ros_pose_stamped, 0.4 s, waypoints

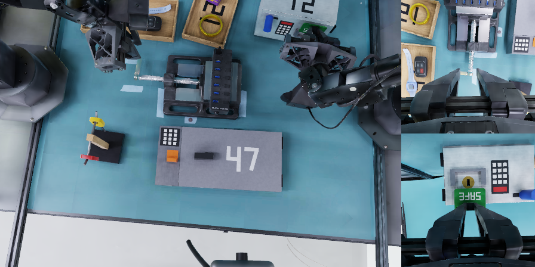R 140 -224 123, 88 -10 -47, 12 99 2, 11. L 41 164 182, 4 -42 -91, -100 -8 0, 25. Camera -250 14 790, 20 1 -98, 8 -100 1
right_pose: {position: {x: 0.1403, y: -0.2242, z: 0.1232}, orientation: {x: 0.056, y: 0.855, z: -0.022, w: 0.515}}
right_gripper: {position: 0.0112}
left_pose: {position: {x: 0.0411, y: 0.1636, z: 0.1825}, orientation: {x: 0.718, y: -0.662, z: 0.159, w: 0.144}}
left_gripper: {position: 0.0253}

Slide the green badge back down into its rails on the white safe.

right_pose: {position: {x: 0.1455, y: -0.2275, z: 0.1223}, orientation: {x: 0.055, y: 0.850, z: -0.032, w: 0.523}}
right_gripper: {position: 0.0000}
left_pose: {position: {x: 0.0411, y: 0.1635, z: 0.1827}, orientation: {x: 0.718, y: -0.662, z: 0.160, w: 0.144}}
left_gripper: {position: 0.0240}
